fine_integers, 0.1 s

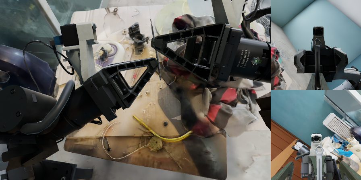R 227 6 327, 1 99 15, 60 11 -79, 80. L 203 18 305, 54 -80 26, -59 -14 79, 9. Camera 53 -3 559, 38 13 -92, 16 -98 -8
22742,579,32733,-13755,-4502,-5418,7993,20259,1780,30492,13789,-90,10188,886

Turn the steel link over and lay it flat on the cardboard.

22742,592,32741,-13765,-4498,-5400,8046,20003,1668,30630,13723,-173,10103,208
